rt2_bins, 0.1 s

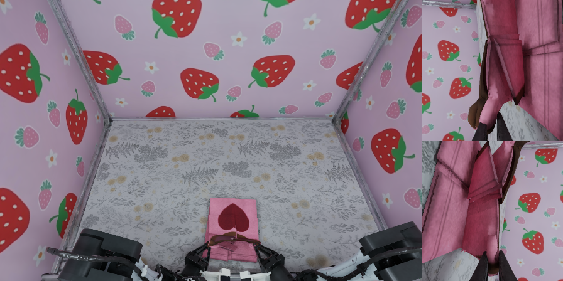R 106 -90 69, 83 48 -29, 25 15 96, 12. L 111 72 71, 84 -48 -26, -24 10 -97, 11. Camera -127 62 909, 63 0 -77, -1 -100 0

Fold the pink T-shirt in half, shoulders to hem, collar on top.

0 128 128 128 128 128 128 148 128 128 128 128 128 128 149
